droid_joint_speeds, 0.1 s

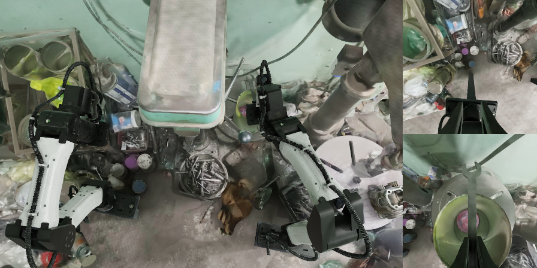R joints 29 89 67 -28 6 7, 379 -124 158, 62 22 -75, 33 -94 0, 11. L joints 5 57 67 -86 0 0, 167 324 196, 24 2 -97, 9 -100 0, 23. Camera -70 -34 1041, 34 7 -94, 20 -98 0

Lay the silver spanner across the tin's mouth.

[0.01, -0.02, -0.02, 0.02, 0.03, 0.05, 1.00, 0.00, 0.00, 0.00, 0.00, 0.00, 0.00, 0.75]
